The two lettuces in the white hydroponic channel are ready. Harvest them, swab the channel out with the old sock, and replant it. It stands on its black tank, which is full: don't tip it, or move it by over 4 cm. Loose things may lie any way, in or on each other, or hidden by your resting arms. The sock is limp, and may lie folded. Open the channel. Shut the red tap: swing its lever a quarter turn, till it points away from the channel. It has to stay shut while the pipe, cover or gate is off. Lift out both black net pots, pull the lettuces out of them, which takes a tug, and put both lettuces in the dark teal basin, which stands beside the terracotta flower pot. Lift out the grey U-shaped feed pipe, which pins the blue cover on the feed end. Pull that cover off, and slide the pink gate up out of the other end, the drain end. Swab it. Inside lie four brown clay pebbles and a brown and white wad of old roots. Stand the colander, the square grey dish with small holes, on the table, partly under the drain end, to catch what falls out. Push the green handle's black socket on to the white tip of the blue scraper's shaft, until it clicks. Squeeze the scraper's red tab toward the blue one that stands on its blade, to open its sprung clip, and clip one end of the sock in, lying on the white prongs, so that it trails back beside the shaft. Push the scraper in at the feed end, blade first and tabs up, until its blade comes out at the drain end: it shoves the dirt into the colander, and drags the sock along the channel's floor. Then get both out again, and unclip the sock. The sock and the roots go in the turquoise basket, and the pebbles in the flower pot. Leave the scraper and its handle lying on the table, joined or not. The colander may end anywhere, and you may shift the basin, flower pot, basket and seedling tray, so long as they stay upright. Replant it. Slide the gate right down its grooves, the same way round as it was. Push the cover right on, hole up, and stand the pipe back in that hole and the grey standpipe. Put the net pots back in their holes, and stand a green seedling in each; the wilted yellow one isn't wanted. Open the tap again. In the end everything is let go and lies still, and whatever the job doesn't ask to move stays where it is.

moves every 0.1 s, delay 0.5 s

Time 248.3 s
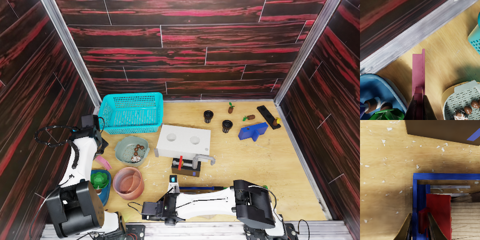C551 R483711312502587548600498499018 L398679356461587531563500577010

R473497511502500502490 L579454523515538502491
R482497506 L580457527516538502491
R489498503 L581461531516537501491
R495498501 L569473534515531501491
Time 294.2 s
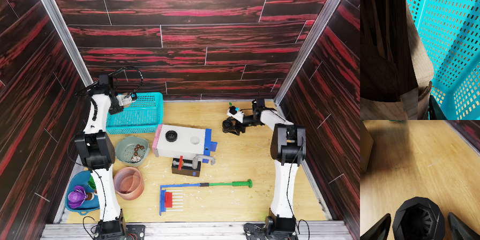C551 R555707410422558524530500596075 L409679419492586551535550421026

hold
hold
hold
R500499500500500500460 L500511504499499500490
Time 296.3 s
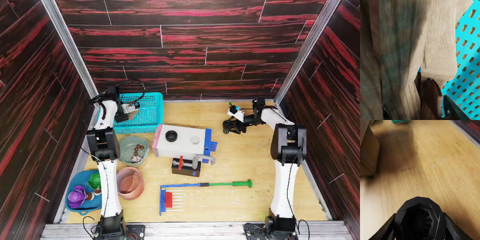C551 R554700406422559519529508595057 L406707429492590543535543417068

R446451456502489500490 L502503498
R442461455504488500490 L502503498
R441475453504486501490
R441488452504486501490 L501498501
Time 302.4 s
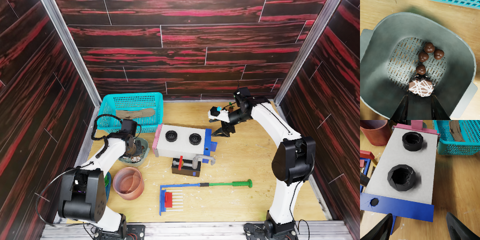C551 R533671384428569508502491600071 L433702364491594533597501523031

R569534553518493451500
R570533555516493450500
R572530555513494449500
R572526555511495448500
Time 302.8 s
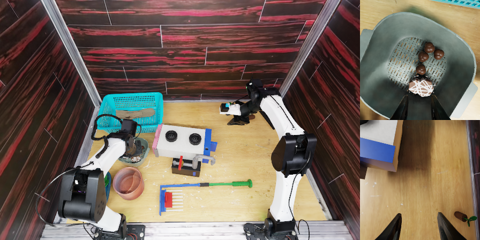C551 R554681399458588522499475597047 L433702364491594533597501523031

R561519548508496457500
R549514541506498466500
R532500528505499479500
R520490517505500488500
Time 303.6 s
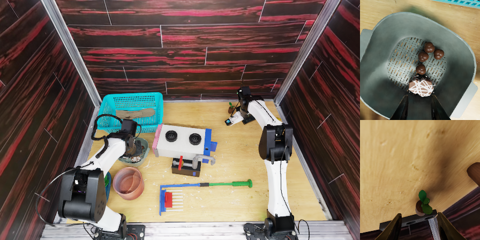C551 R586709424533588535463477590047 L433702364491594533597501523031

R504485504
R503486504
R501489502
R500493500
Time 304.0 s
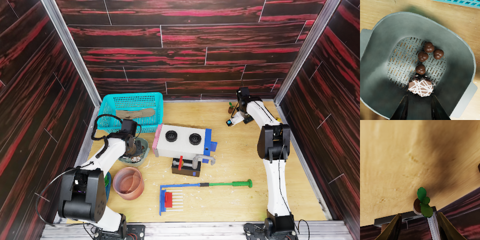C551 R588709425537586536462478590047 L433702364492594533597501523031

R499496499
R499496499
R499495499
R499495499
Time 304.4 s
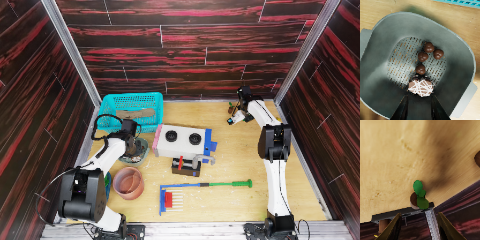C551 R590706427537584539462476589047 L433702364492594533597501523031

R499495500
R499496500
R499497500
hold
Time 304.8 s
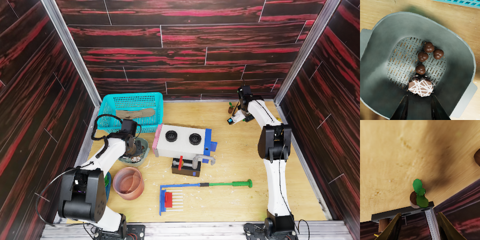C551 R590707427537584538462477589047 L433702364492594533597501523031

hold
R499502500
R499503500
R499503500
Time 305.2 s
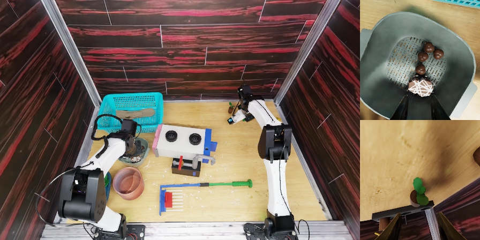C551 R590705427537584539462476589047 L433702364492594533597501523031

R499503500
R500503500
R500502500
R505507500500504500500 L500506508502500499500
R510512501500508500500 L501513516504500499500
R515519505500510499500 L500523520503500499500
R520526509500511499500 L498529520
R521538510498509499500 L496528517
R520547506495506499500 L495525514502500500500
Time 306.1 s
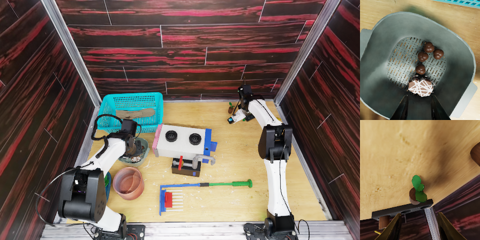C551 R590705427537584539462476589047 L433702364492594533597501523031

R516544502494504499500 L495518510501500500500
R512535501496503499500 L496513508
R507524501497502499500 L496506504
R505519501498502499500 L497502503
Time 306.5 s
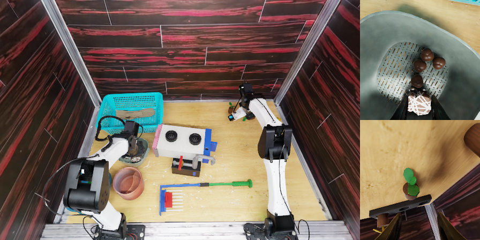C551 R593704430540582541468471590047 L434712368492594533597500522031

R504519501498502499500 L498500502
R504521500497502499500 L498500502
R504521499497502499500 L498500501
R504521499497502499500 L498500501
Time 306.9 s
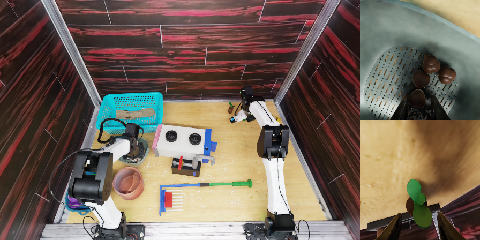C551 R596712431541584537470474592047 L433718370492594533597500522031

R504520498497502499500 L498500500499499500477
R503513498 L498500500499499500477
R503504500 L499500500499500500488
R502499501 L499500500499500500490
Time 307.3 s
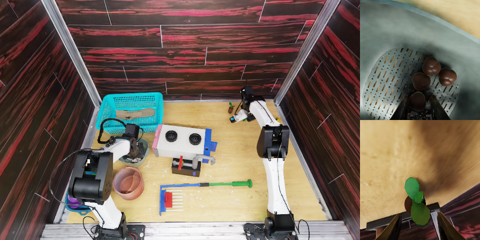C551 R596711431541583537470473592047 L433717370492594534598500522031

L499500500499500500490
L499500500499500500490
hold
hold
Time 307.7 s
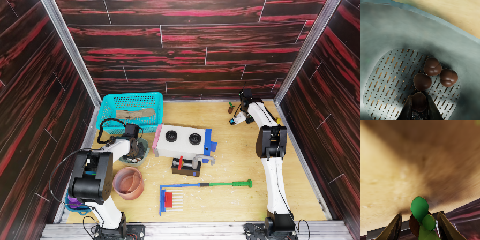C551 R597716431542584534471477593047 L433718370492594534597500522020

hold
hold
L500492488496500501490
L500483477493499501490
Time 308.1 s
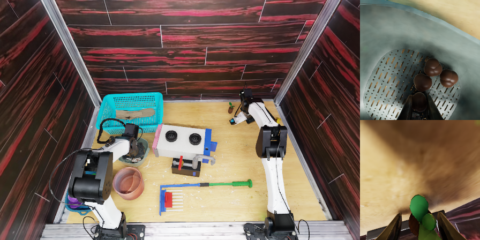C551 R597716431542584534472476593047 L432718371493594533597500522020

L501467467490499500490
L501451461490499500490
L501438454488499498490
L502435444484498497490
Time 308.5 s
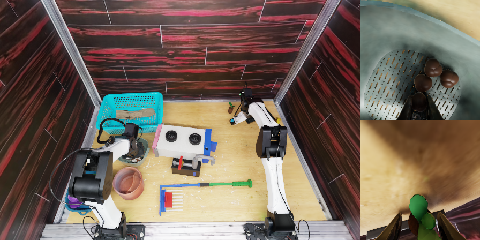C551 R597716431542584534472476593047 L432718370493594533597500522020

L502443430481498496490
L502450421479498496490
L504471422483498495490
L506485431489499495490
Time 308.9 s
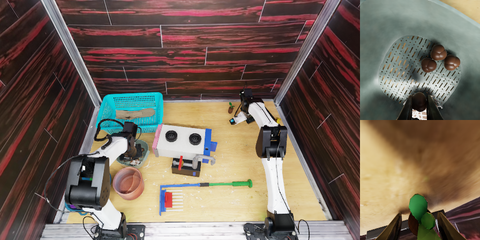C551 R597716431542584535472476593047 L432707361492597522597503522020

L506508443493499495490
L506524451493499496490
L505522470495499497490
L505511487
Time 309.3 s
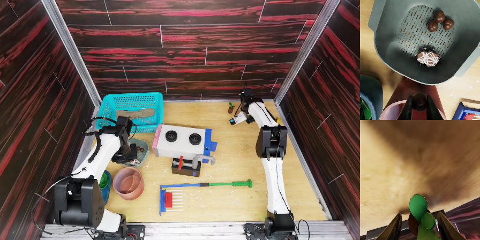C551 R597716431542584535472476593047 L432691343495600507598504522020

L504501499503499499490
L504500501504499499490
L503500500503499499490
L503500499503499499490
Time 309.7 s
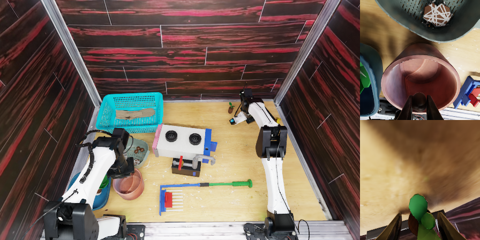C551 R597716431542584535472476593047 L433695327498600497598502522020

L503500499
L502500499
hold
hold
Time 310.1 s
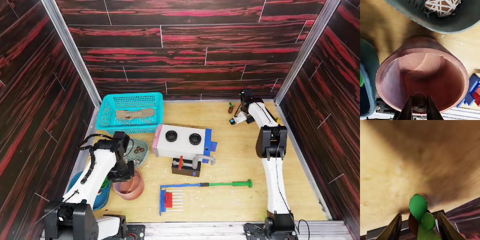C551 R597716431542584535472476593047 L433696327499600498597502522020

hold
R500500500500499500460 L500513504503500500490
R500501500500499500460 L499526508505500500490
R499501499500500500473 L499537502502500500490
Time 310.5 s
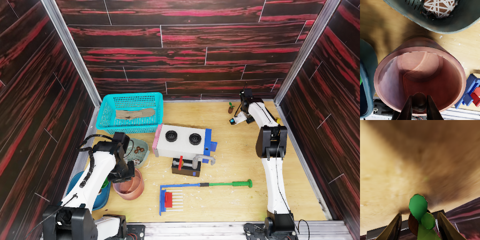C551 R597716431542584535472476593047 L434695327499600500597501523020

R499501498499500500475 L498539499500500500490
R500501498499500500475 L499526501
R501501498499500500475 L499514505
L500503508502500500514
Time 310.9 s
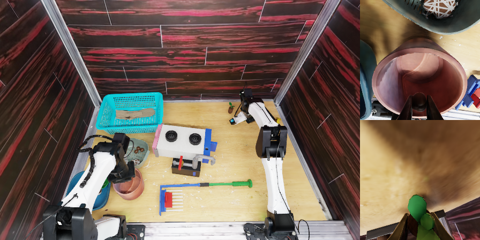C551 R597716431542584535472475593026 L434699326500600500597500523020

L499501506501500500512
L499501503500500500509
L499501502
hold
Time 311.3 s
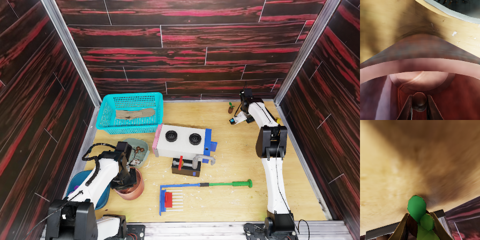C551 R597716431542584535472475593026 L433708324499600499597501523020

hold
R498492496499500501490
R497485493497500502490
R486473491499501507490
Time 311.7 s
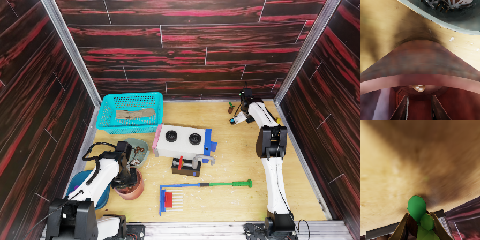C551 R597716431542584535472476593026 L434709326500600501597500523031

R475461490502502513490
R454454486505503521490 L500485495497502500500
R437442481508504527490 L499470490494504499500
R419432477510504532490 L499450501499509496500
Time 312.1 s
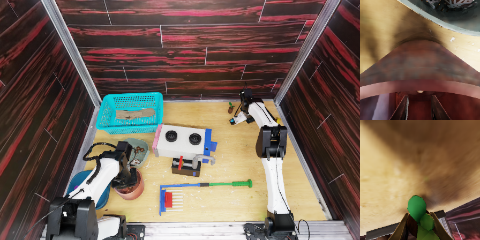C551 R597716431542584534472476593026 L434709326500600500597500523031

R411431475509504535490 L498439512503514494500
R410439473506504536490 L496442536513522491500
R412449471503505536490 L496451555521529490500
R414457468499505536490 L495482566525537492500
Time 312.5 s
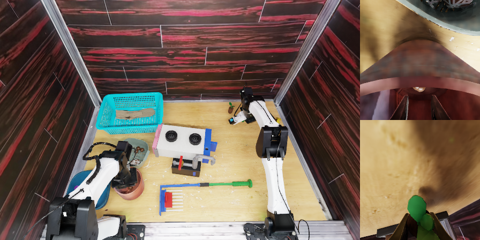C551 R592713427534589530476477594026 L434707326500600500597500522031

R413456468497504537490 L497506573529544494500
R411452468496503537490 L498527576532547499500
R411450467496502538490 L497537578535548502500
R410447465494501538490 L497540564528539503500
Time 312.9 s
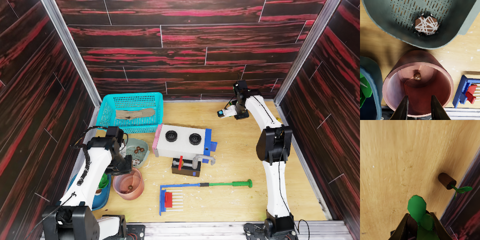C551 R564695419505593536487465593026 L431687338507599513599492508031

R410445464493500538490 L495537553523530502500
R411445463492499537490 L497519536517519502500
R412445462491498537490 L500506522513512501500
R414443458490496537490 L502497512509507500500
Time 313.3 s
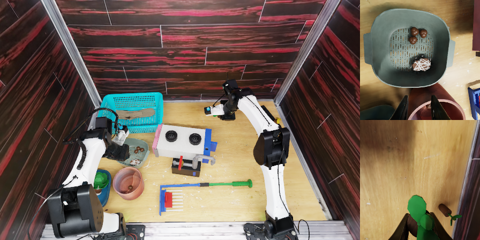C551 R539689410478593531499468595026 L429694357520594529594490467031

R416442454489494537490 L503497506506505499500
R421443452489492534490 L503499502504503499500
R425444451490490533490 L502499501503502498500
R440454458493491527490 L502500500
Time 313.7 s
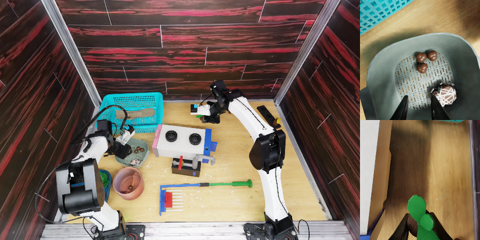C551 R517683400455586522506478597026 L427704368525590536585497447031

R455464465495492522490 L501498501
R474476478498495516490 L501498501
R487484486499497511490
R493484490500498508490
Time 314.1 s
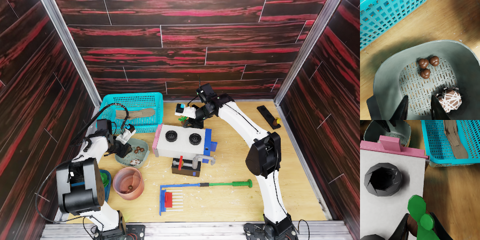C551 R493676387432573508505493600026 L427704370526588539582501443031

R494483492500498506490
R495483492500498505490
R495483492500498505490
R495483492500498505490
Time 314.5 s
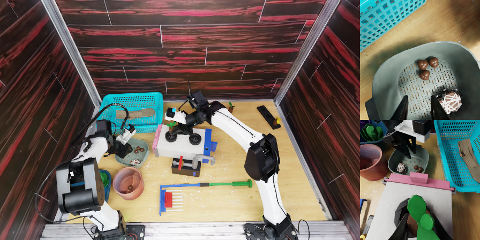C551 R481675378422562499500501600026 L427704371528587540582500443031

R495483492500498505490
R496483492500498505490
R496484494501498504490
R498485497502499504490
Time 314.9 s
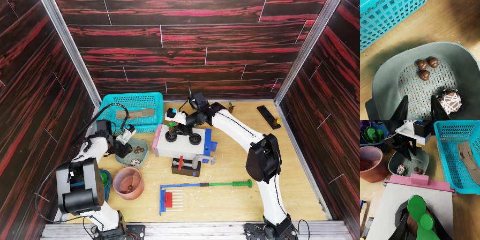C551 R480675377421561499499501600026 L427704371528587541582500443031

R499488500502499503490
R499493502
R500498502
R500501503
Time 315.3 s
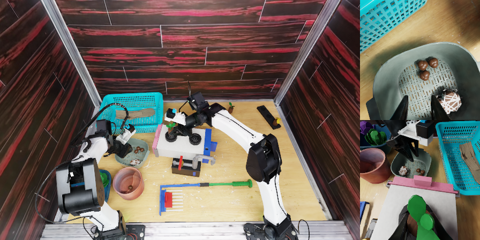C551 R479674375420560497498503600026 L427703371528587541582500443031

R500501503
R500501503
R500501503
R500501503
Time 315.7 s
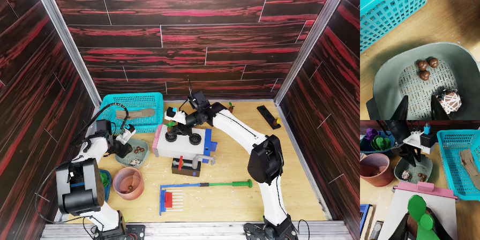C551 R479671375418558497497501600026 L427703371528587541582500443031

R500502503
R501503502
R500505501
R500505500
R500505500
R501505501
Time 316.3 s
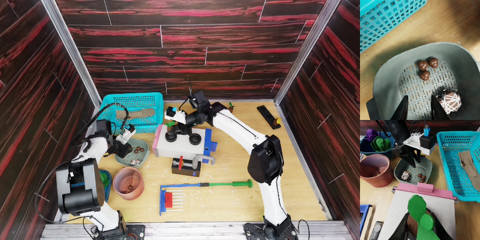C551 R479670375418557497497501600026 L427703371528587541582500443031

R501505501
R500505500
R500508501 L502505503501499501500
R500511502501500500490 L504510507503499501500
R501517503 L508518510503499501500
R502522502 L510524515504499501500
R503523501 L513528517
R502520501 L512533516501499501500
R502516501501501500490 L509527513500499501500
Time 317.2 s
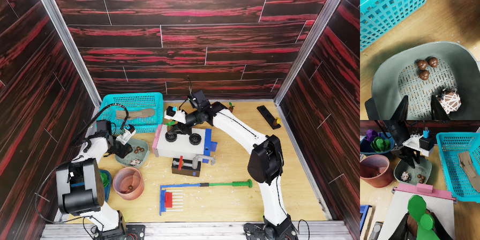C551 R479669375418557497497500600026 L427705370528587540582500443031

R502512500500501500490 L507522511500500501500
R502507501 L505513509
R502503501 L503510507
R502504500500501500521 L503507505
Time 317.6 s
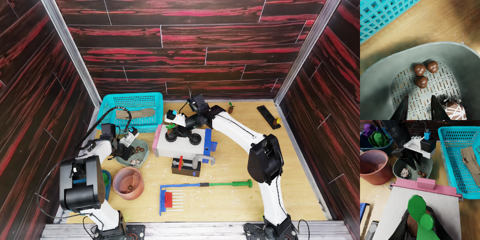C551 R479676375418558497496501600026 L431712372528587541582500443031

R502504500500501499521 L502507504
R503504500499501499518 L503508504
R504506499 L503508503
R503505498 L502506503
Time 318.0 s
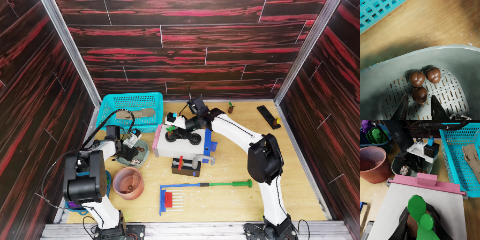C551 R479679375418558497496501600026 L432716373528587541582500443031

R503505498 L501503502
R503505499
R503505499
R503505499 L500500500500500500477
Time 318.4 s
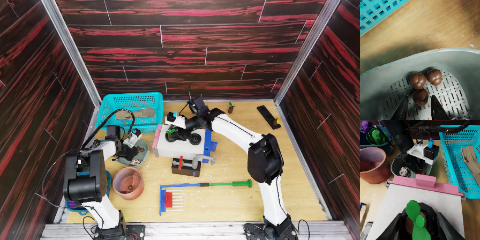C551 R479678375418557497496500600045 L432717374528587541582501443031

R503505499 L500500500499500500477
R503504499 L500500500499500500489
R503504499 L500500500499500499490
R502504499 L500500500499500499490
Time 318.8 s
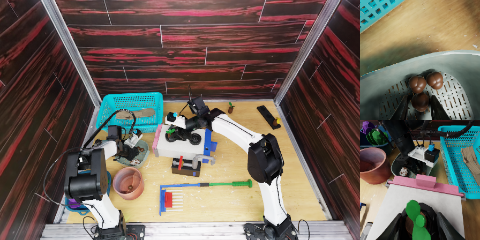C551 R479678375417556497496500600045 L432717374527587541582501443031

R502504499 L500500500499500500490
R502504499
R502504499
R511496497
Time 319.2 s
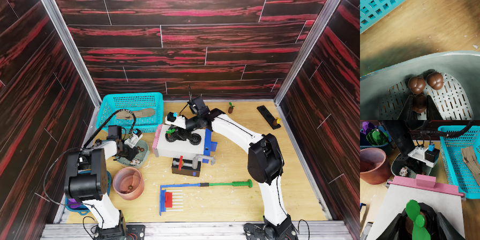C551 R479678375417556497496500600045 L432717374527587541582501443020

R520487495498499498500
R534478502500502500500 L500494494498500499490
R542469512502505503500 L500488488496500499490
R553469524506511507500 L498476482494500500490
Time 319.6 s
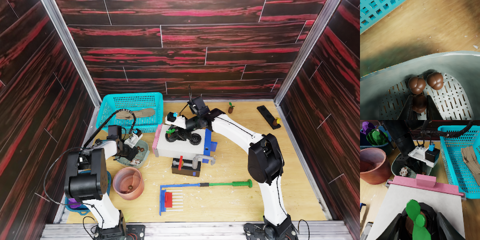C551 R479678375417556497496500600045 L432717375527587541582501443020

R555465532511515511500 L497464478493500501490
R559466536515518513500 L495450472493501505490
R562469542516521513500 L492444466492502508490
R564475547516523512500 L494446448488504512490
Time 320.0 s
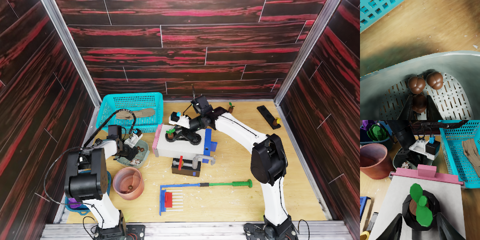C551 R489679375421561497501506600045 L433717374527588539582500443020

R566477551517524511500 L497451432483506514490
R566478551517523511500 L501460420481508515490
R564473551519522511500 L504465416481511516490
R565476553519522509500 L501481421483512517490
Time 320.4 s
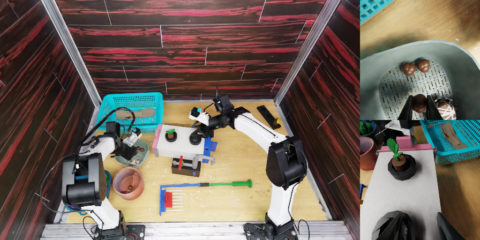C551 R511679382420559513522507597045 L432706368525591532583497444020

R564479554519521509500 L498493428485513517490
R559483558520518509500 L496511441487512514490
R555493560520516508500 L495525448487510512490
R549509562518513508500 L494520466491507508490
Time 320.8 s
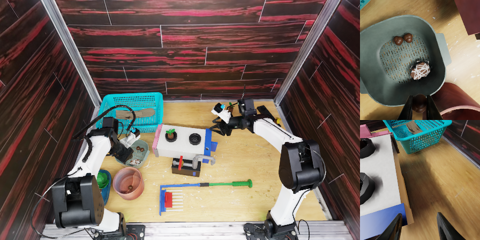C551 R536683394426556538549505587045 L433692350515597518579499439020

R545516563517512507500 L495510482497504505490
R536517565517509507500 L495500493501502503490
R530513568519507506500 L496499495501502502490
R522507564519504504500 L497500495
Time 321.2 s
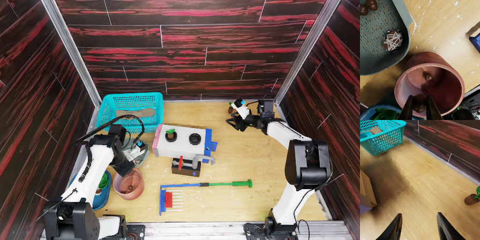C551 R558686407436549559569502572045 L435693332503600503571500430020

R516506556518501503500 L498500495
R508491540517499502500 L498500495
R503478528516498501500 L499500496
R499468520516497501500 L500500497
